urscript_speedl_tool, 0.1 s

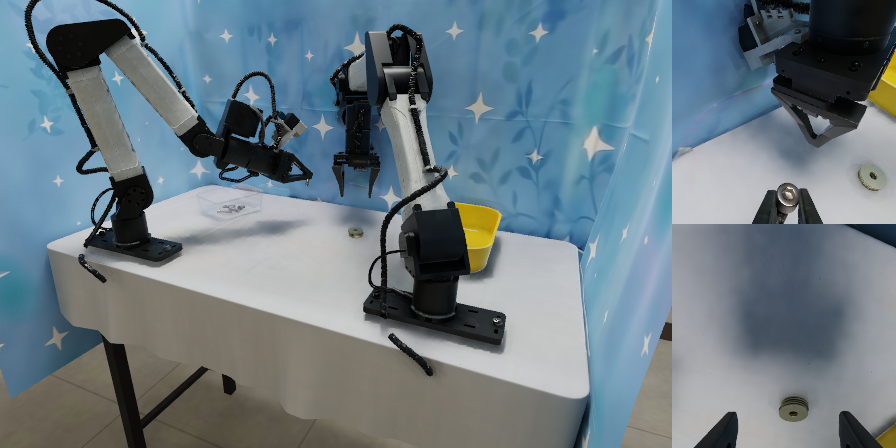R 47 295 947, -2 99 -12, 99 0 -13, 60. L -68 251 944, 83 39 40, 46 -8 -88, 13. Camera 370, 0 37 93, 100 0 0

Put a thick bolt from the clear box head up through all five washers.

speedl(in_tool([0.000, 0.000, -0.005, 0.00, 0.00, 0.00]), a=5) # right
rq_move(91) # right
speedl(in_tool([-0.035, 0.135, 0.033, -0.37, -0.04, -0.08]), a=5) # left
rq_move(255) # left
